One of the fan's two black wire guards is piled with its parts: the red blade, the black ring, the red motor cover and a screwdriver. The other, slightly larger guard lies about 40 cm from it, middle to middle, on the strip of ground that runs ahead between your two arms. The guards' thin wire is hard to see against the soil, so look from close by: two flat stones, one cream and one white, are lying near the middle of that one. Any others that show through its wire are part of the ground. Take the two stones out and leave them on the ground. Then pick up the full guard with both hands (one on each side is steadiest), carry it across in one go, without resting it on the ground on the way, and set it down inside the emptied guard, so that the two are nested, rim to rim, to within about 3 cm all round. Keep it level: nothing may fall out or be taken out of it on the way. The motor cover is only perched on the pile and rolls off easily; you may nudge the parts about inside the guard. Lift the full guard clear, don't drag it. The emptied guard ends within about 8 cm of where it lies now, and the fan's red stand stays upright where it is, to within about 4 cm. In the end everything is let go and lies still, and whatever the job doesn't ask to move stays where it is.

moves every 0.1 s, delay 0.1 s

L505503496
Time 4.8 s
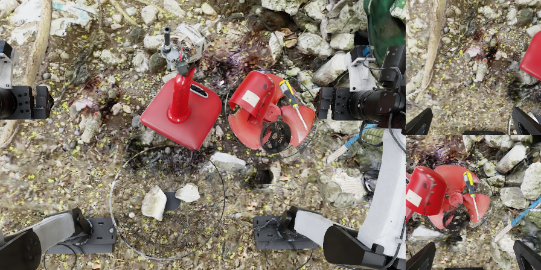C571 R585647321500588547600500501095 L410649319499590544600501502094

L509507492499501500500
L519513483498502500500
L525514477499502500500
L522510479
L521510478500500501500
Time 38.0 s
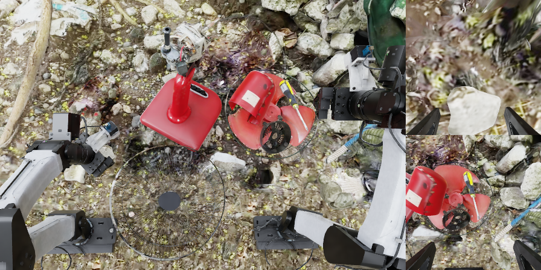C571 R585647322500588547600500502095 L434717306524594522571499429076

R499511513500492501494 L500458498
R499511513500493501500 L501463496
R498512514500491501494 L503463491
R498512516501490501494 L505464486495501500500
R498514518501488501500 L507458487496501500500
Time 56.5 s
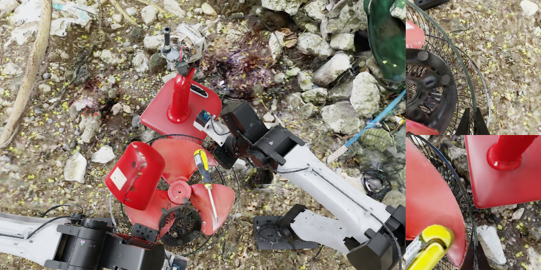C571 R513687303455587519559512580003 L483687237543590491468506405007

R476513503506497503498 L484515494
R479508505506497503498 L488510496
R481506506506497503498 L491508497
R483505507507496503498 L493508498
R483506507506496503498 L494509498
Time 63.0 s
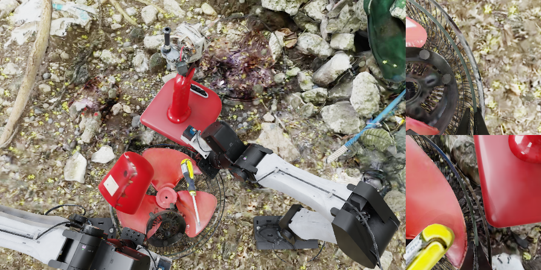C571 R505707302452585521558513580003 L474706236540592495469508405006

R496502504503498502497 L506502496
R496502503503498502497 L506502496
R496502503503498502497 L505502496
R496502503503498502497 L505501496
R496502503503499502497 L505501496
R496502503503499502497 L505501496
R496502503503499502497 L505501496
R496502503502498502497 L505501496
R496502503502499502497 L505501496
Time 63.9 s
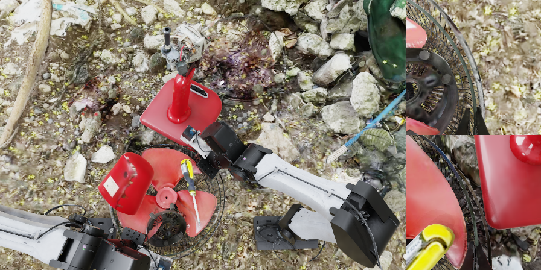C571 R505707302451585522557512581003 L474707236540591494469508405007

R497502503502499502497 L504501497
R497502503 L503500497
R498502503 L503500497
R498502502 L503500497
R498502502 L502500497
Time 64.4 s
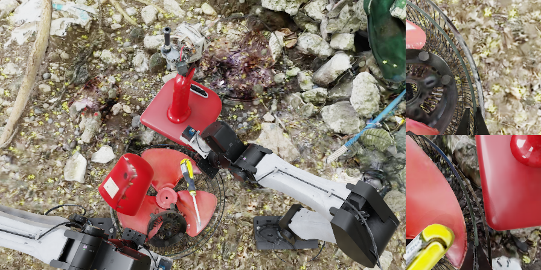C571 R505706302451584522556511582003 L475707236541591494469508405007

R498502503 L502500497
R498502502 L502500497
R498502502 L502500497
R498502502 L502500497
R498502502 L502500498
R498502502 L502500498
R498502502 L502500498
R498502502 L501500498
R498502502 L501500498
R498502502 L501500498
R498502502501500501514 L501499498499502500514
R499502502501500501510 L501500498499502501506
R500503501499502501508
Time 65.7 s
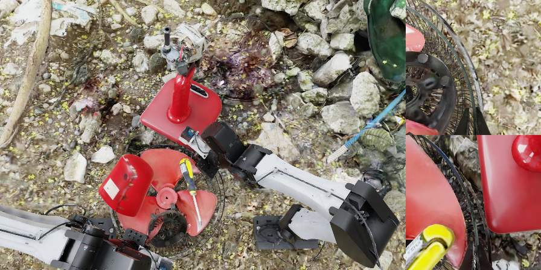C571 R502705304447581525551507586014 L476706234543590490464508407016

R509509497493506498500 L495502505501495504500
R514512495491508496500 L492503507500493505500
R516514494489509495500 L491503508500492505500
R516515494489509495500 L491504508500492506500
R517509494489510495500 L491497508500492506500
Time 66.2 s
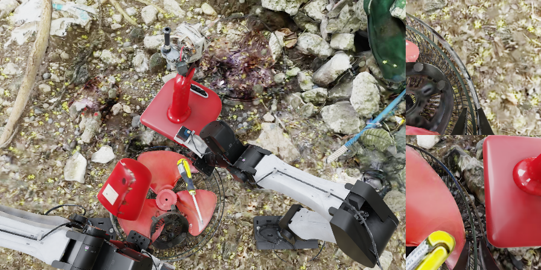C571 R500703304444579526548505588013 L478706233545589489461509408013

R517504495489510495500 L490491507500491506500
R518493496489510495500 L490480506500491506500
R518483497489510495500 L490470505500491505500
R520469498489510495509 L489459499500490505510
R523461498489510495509 L484458501503487507511
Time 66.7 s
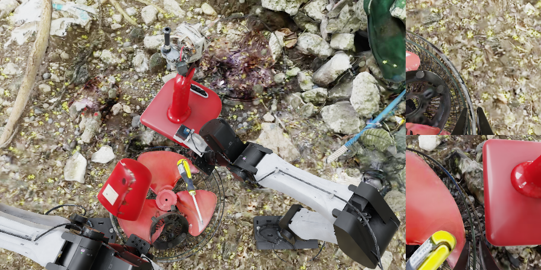C571 R499697306444578527548504588017 L479697228546587482456506411017

R528464497488510494517 L480463501505485509518
R532469494486509493513 L480470504508482511512
R532482490485509493512 L481483513510480511511
R529490487484508493506 L484490521511479510505
R525500483484508494500 L488498531511479508500
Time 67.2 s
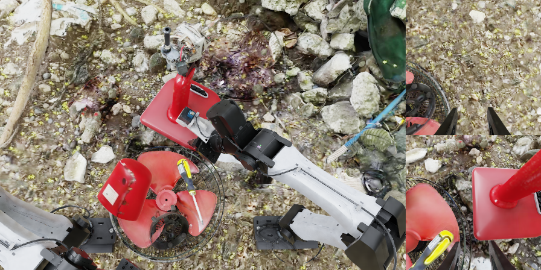C571 R503681310445577530550501587039 L475682215543587476451500413039

R521505484484508495500 L491501534511480506500
R519506485485508496500 L493503534510481505500
R518505487486508497500 L494503533510482505500
R517504488487509497500 L495502532510483504500
R516503489487509497500 L495502532510483504500
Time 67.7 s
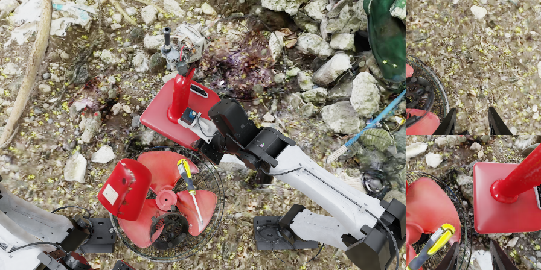C571 R504681308446579528549502587039 L474682216541589478454500411039

R516503489487509498500 L495502531510483504500
R516503489487509498500 L496502531510483504500
R516503490487509498500 L496502531510484503500
R516503490487509498500 L496501531510484503500
R516503489487509498500 L496501531510484503500
R515503489487509498500 L496501531510484503500
R515503489487509498500 L496501531510484503500
R515503489487509498500 L496501531509484503500
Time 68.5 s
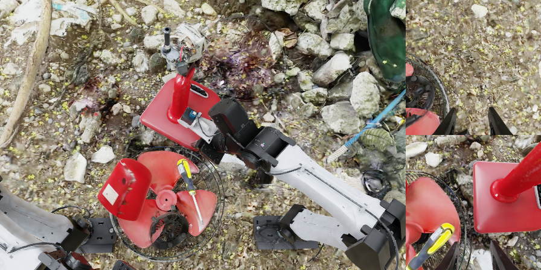C571 R504681308446580528549502587039 L474682217541589480455501411039

R515503489487509498500 L495502528509486503500
R515503489487509498500 L495503525508488503500
R514503490488508498500 L495503523508489503500
R512504490490507498500 L495503522507489503500
R510506491491506497500 L495503521507490503500
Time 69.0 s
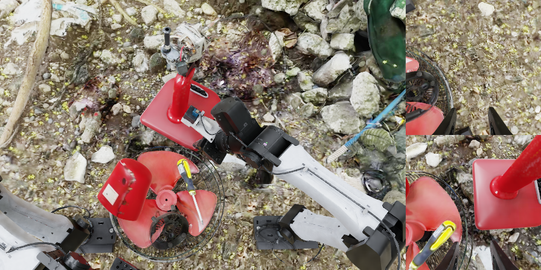C571 R506680308447580526552506585039 L474681218542589483459502409039

R508507492492505497500 L495503521507490503500
R508507492493505497500 L495503521507490503500
R507507493493504497500 L496503521507490503500
R507506493493504497500 L496503520507491503500
R507506494494504497500 L496503520507491503500
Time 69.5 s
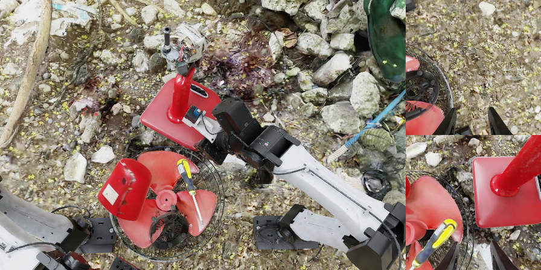C571 R506681307447581526552507585039 L474681218541589483459502409039

R506506494494504498500 L496503520507491503500
R507507493494504498500 L496503521507491503500
R507507494494504497500 L496503521507491503500
R507507494494504497500 L495504518506492502500
R507508494494504497500 L495504515506493502500
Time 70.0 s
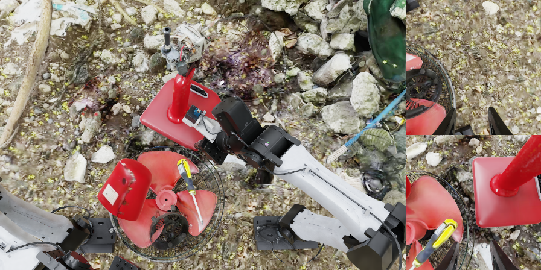C571 R506680307447581526552507585039 L474681220542590485461503408039

R506507494494504497500 L495503515505493502500
R507508494494504497500 L495504514505494502500
R507507494494504497500 L495504514505494502500
R507507494494504497500 L495504514505494502500
R507508494494504497500 L495504514505494502500
R506507494494504497500 L495504514505494502500
R506507494494504497500 L495504514505495502500
R507508494494504497500 L495504513505495502500
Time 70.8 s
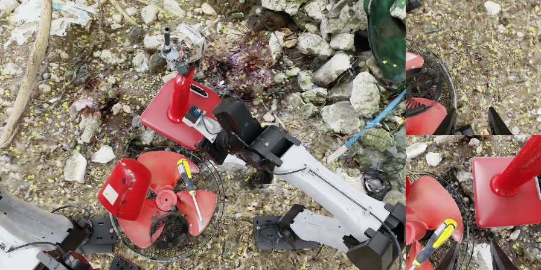C571 R506680307447581526552507585039 L474681220542590487463504407039

R507507494494504497500 L495503512504495502500
R507507494494504497500 L496503511504496502500
R507507494494504497500 L496503510504496502500
R507507494494504497500 L496502510504496502500
R507507494494504497500 L496502510503496502500
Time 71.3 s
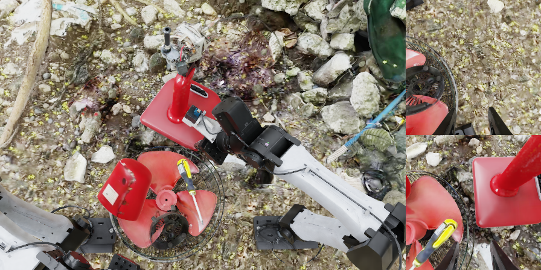C571 R506681307447581525553508585039 L474681221541590488463505407039

R506507494494503498500 L497502509503496501500
R504505496496503498500 L497502509503496501500
R502503498497502499500 L497502509503496501500
R501502499 L497502508503497501500
R501502500 L497502508503497501500
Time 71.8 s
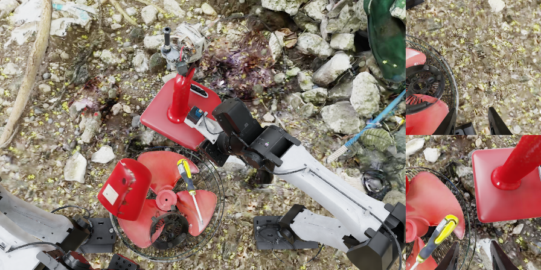C571 R508682305449583523555510583039 L474681221541590488464505407039

L497502508503497501500
L497502508503497501500
L497502508503497501500
L497502508503497501500
L497501506502498501500
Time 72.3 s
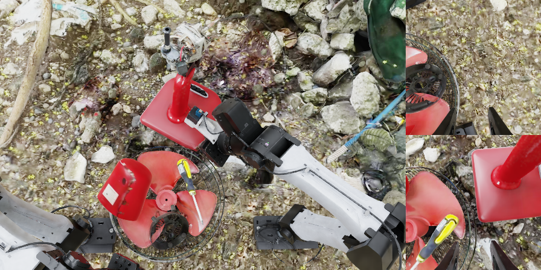C571 R508682305450583523556511582039 L474682222541591491465506407039

L498501504
L499500503
L499500502
L499500502
L499500502
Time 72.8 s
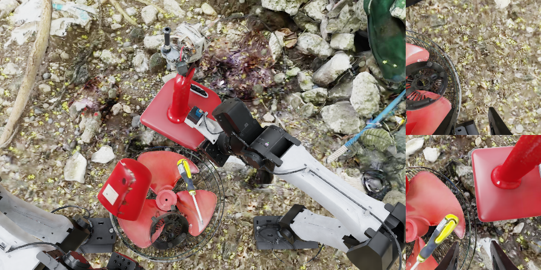C571 R508682305450583523556511582039 L473682223541591492465507406039

L499500502
hold
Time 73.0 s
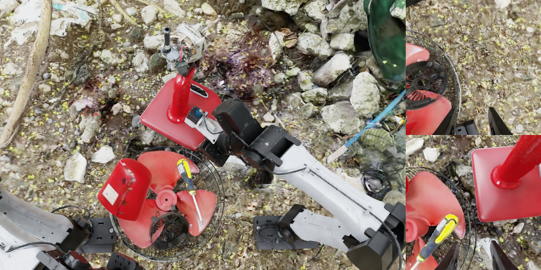C571 R508682305450583523556511582039 L473682223541591492465507406039

done
